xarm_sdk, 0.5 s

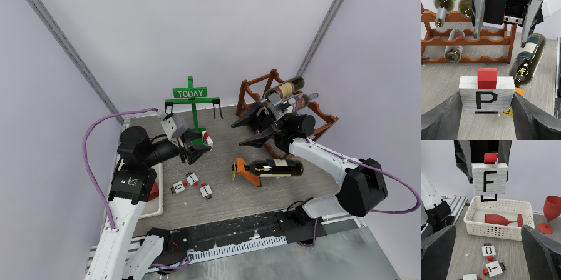R 261 -35 388, -14 96 23, 99 13 4, 69. L 242 85 402, 31 -95 -4, -95 -31 -1, 49. Camera -27 107 824, 53 -8 -84, -17 -99 -1
right.set_servo_cartesian([260.9, -35.2, 387.7, 10.8, -76.7, -92.7])
right.set_gripper_position(666)
left.set_servo_cartesian([242.0, 85.0, 402.3, -166.5, -87.8, -85.3])
left.set_gripper_position(475)

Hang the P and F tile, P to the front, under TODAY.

right.set_servo_cartesian([269.4, -55.6, 392.6, -25.4, -78.8, -69.5])
right.set_gripper_position(676)
left.set_servo_cartesian([299.2, 101.3, 381.3, -184.8, -88.5, -39.4])
left.set_gripper_position(405)
